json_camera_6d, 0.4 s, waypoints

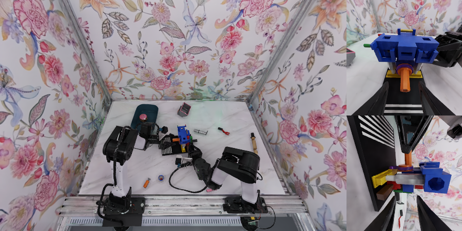R 103 193 889, -27 -62 74, 2 -77 -64, 40. L -5 152 926, 96 7 28, 14 75 -65, 61. Camera 882, 1 -63 -77
{"right": {"position": [0.103, 0.193, 0.889], "rotation": [-0.962, 0.156, -0.224, 0.023, -0.771, -0.636], "gripper": 0.040}, "left": {"position": [-0.005, 0.152, 0.926], "rotation": [0.255, -0.662, -0.705, 0.138, 0.746, -0.651], "gripper": 0.061}}

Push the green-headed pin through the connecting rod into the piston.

{"right": {"position": [0.103, 0.193, 0.889], "rotation": [-0.962, 0.155, -0.226, 0.026, -0.770, -0.637], "gripper": 0.041}, "left": {"position": [-0.007, 0.154, 0.925], "rotation": [0.255, -0.651, -0.715, 0.134, 0.756, -0.640], "gripper": 0.062}}
